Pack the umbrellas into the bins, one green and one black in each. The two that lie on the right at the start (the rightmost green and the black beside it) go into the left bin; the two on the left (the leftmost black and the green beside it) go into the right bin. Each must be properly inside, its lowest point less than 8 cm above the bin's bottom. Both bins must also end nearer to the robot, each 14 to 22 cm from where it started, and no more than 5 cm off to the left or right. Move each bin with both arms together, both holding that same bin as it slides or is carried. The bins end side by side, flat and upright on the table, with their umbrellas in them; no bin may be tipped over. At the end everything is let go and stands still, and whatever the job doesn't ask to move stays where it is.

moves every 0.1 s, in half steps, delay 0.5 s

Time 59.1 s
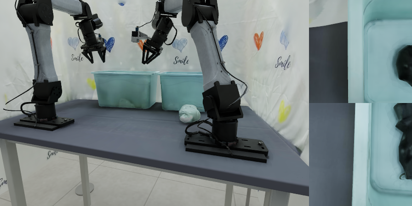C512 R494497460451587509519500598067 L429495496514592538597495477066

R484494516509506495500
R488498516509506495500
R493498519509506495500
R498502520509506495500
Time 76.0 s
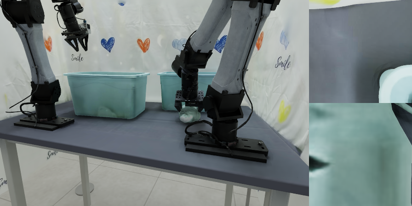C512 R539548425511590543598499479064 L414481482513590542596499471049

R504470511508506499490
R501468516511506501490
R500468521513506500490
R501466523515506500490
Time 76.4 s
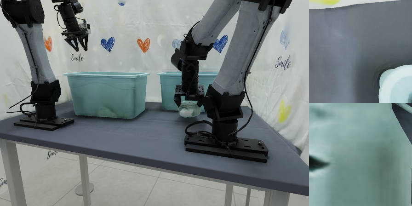C512 R538543422509591540598499481064 L414481482513590542596499471049

R500470521513506500490
R504480513510504499490
R506490506506504498490
R505498503
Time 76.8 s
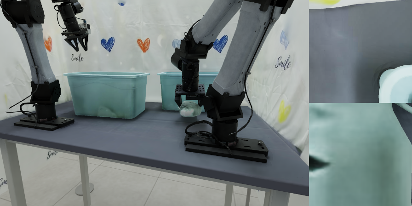C512 R538542420509592538598498481064 L414481482513590542596499471049

R504500501
hold
hold
hold
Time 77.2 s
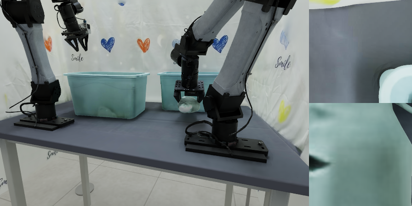C512 R538539423509590543598500479064 L414481482513590542596499471049

hold
R487490492
R476478483
R454454467
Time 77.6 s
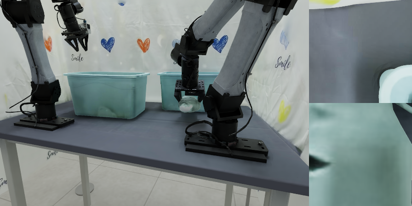C512 R538538423510590543598500478064 L414481482513590542596499471049

R444434455
R439412452500502500490
R447404452497504497490
R461394464494494494490
R472390478493484490490
R478394490492474488490
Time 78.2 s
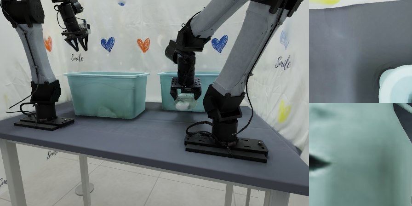C512 R532534420508589544598500482063 L414481482513590542596499471049

R474396498491468486490
R464420505489462485490
R452444509487460485490
R451476510488454487490
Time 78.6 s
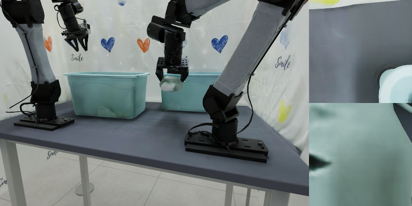C512 R519515416501588548599505489064 L414481482513590542596499471049

R451492510488448489490
R444500514491442492490
R434500523492440494490
R423502535495440497490
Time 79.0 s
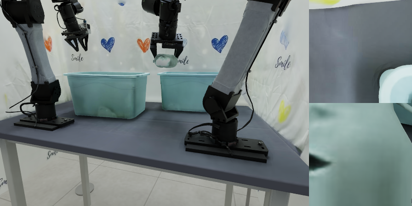C512 R513496420496586550600504501064 L414481482513590542596499471049

R413504545496438501490
R408502546497438505490
R406500547500438506490
R403498546500438506490
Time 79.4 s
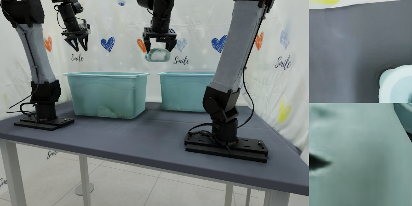C512 R506493422490589545597499523064 L414481482513590542596499471049

R405498545500436506490
R405498545498436507490
R407500544498438507490
R410502539498438507490
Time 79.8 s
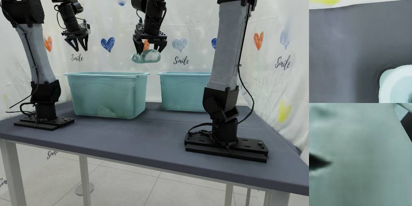C512 R496493428481590539588498547064 L414481482513590542596499471049

R414508532496436506490
R424514524493436504490
R433520519493436504490
R443528512490436503490
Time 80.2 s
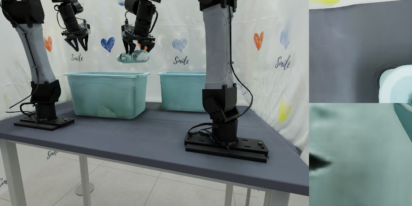C512 R483493437472590533573497568063 L414481482513590542596499471049

R447532506490436503490
R449546504489446504490
R450560501489458504490
R457576497487472504490
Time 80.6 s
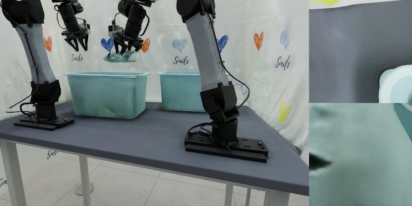C512 R471493446463589526552497585063 L414481482513590542596499471049

R460584498489482506490
R464590499490486509490
R468594498493490511490
R469584495496490514490
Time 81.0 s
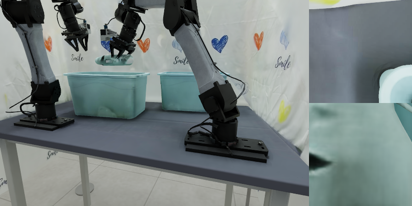C512 R463498451459590516529496596063 L414481482513590542596499471049

R471570495499490517490
R470526497502490518490
R470512497504490520490
R470508497505490522490
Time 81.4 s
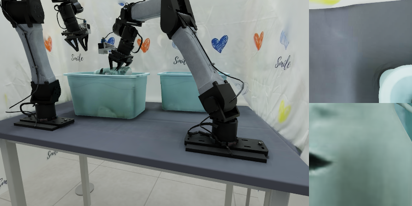C512 R462511452462592511525499597063 L414481482513590542596499471049

R475524489501490516490
R480516483499490515490
R479506486499490515490
R477504486499492515490
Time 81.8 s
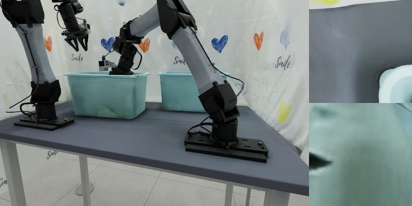C512 R461527452464593508525501597063 L414481482513590542596499471049

R479506486499492515490
R482506483496490514490
R482506483495492512490
R482502483495492512490
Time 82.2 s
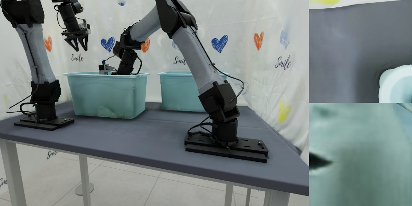C512 R461532452462592510525499597063 L414481482513590542596499471049

R482506483495492512490
R485510480494492513490
R485506480493492511490
R485502480493492511490
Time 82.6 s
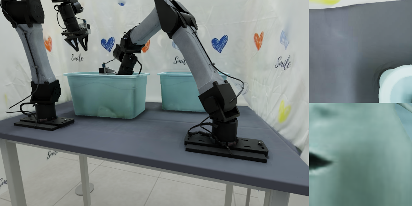C512 R460535453461592511525498597063 L414481482513590542596499471049

R489500478492492509490
R489500478492492509490
R489500478492492509490
R489500478492492509490
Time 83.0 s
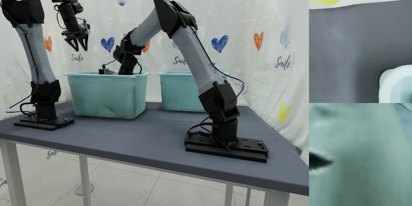C512 R460537453460591512525498597063 L414481482513590542596499471049

R491498480494492506490
R495498483494494506490
R496496487495494504490
R499496490
R501496496
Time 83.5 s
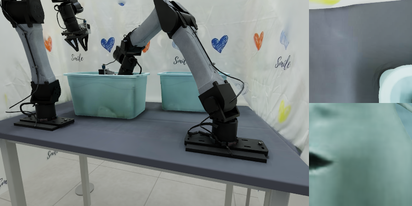C512 R459537453459590512524498597063 L414481482513590542596499471049

R501496497
R502496499
R503496501
R501496502
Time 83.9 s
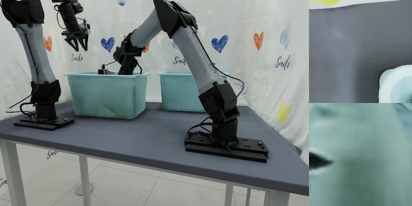C512 R458537451456589508522501598063 L414481482513590542596499471049

R501496502
R501496502
R499496503
R499496504
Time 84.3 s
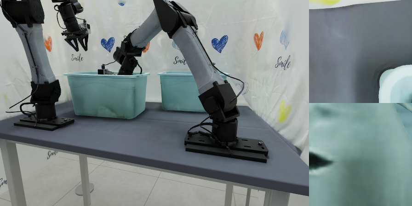C512 R458537450455589507520502598063 L414481482513590542596499471049

R499496504
R499496504
R499496504
R497498505
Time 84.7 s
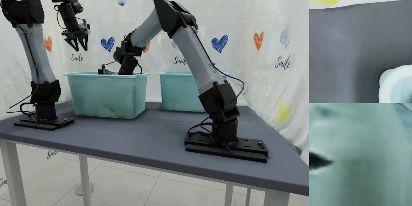C512 R458537450456589507520503598063 L414481482513590542596499471049

R497496505
R499498504
R497496505502502499519
R499496504502502499519
R499496504502502499517
R502506499
R506498498
R505482496
R505452496
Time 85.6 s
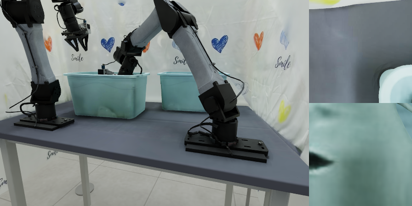C512 R458537450455589507520502598072 L414481482513590542596499471049

R507434496
R510434493496500495500
R515434487494502494500
R520440483491502490500
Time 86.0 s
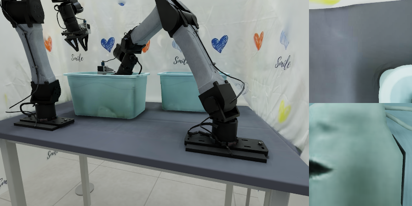C512 R457533451454588509520501598081 L414481482513590542596499471049

R520434483490502488500
R518464484490502488500
R518480484490502488500
R520500483488502487500
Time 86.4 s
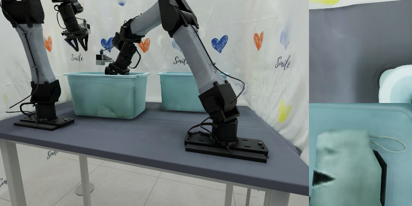C512 R455520453452587512520498598081 L414481482513590542596499471049

R515476489491502492500
R509490495494502494500
R524498496491504492486
R541508497491506490486
